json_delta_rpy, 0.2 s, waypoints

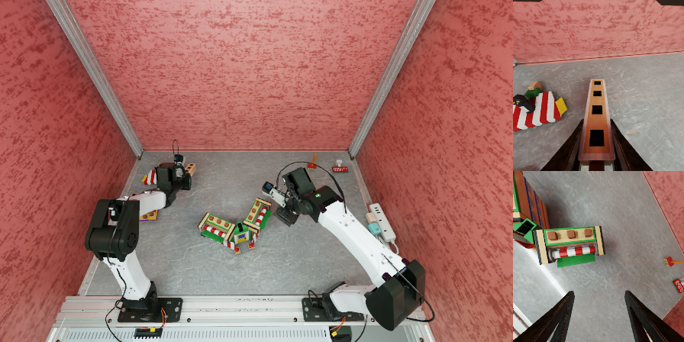R 284 -142 194, 43 26 -87, 81 -54 24, 69. L 506 268 91, 83 -7 -55, -10 -99 -2, 31. Camera -122 -36 893, 63 -1 -77, -1 -100 1

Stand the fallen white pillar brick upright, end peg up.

{"right": {"position": {"x": 0.1, "y": -0.7, "z": -0.5}, "rotation": {"roll": 0.0, "pitch": -0.2, "yaw": -0.2}, "grip": 0.75}, "left": {"position": {"x": -91.6, "y": 39.7, "z": 21.1}, "rotation": {"roll": 5.0, "pitch": 28.0, "yaw": 3.8}, "grip": 0.19}}
